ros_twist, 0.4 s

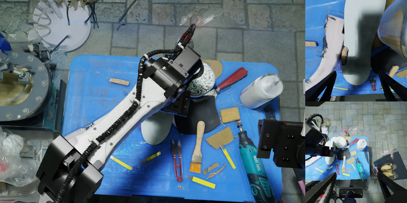R 278 -272 326, 50 -1 -87, 1 -100 1, 94. L 357 -45 61, 1 0 -100, -12 -99 0, 94. Camera 204 -33 826, 20 1 -98, 7 -100 0

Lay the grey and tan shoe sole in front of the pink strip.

right_twist: {linear: {x: 0.000, y: 0.000, z: 0.000}, angular: {x: 0.00, y: 0.00, z: 0.00}}
right_gripper: {position: 0.094}
left_twist: {linear: {x: -0.001, y: 0.000, z: -0.002}, angular: {x: 0.00, y: 0.00, z: 0.00}}
left_gripper: {position: 0.094}
